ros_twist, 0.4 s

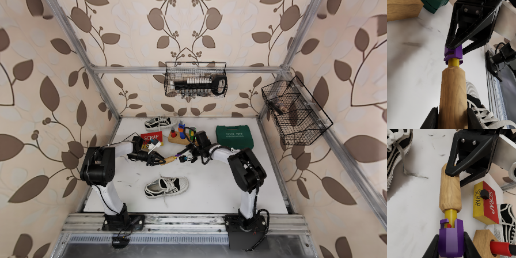R 330 35 110, 5 86 -51, 71 33 63, 27. L 301 132 103, -6 -93 -36, -74 -20 65, 30. Camera -123 -57 912, 63 1 -77, 1 -100 -1

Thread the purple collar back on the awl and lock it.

right_twist: {linear: {x: 0.000, y: 0.000, z: 0.002}, angular: {x: -0.26, y: 0.66, z: -0.08}}
right_gripper: {position: 0.000}
left_twist: {linear: {x: -0.002, y: 0.000, z: 0.003}, angular: {x: 0.25, y: -0.62, z: 0.10}}
left_gripper: {position: 0.000}
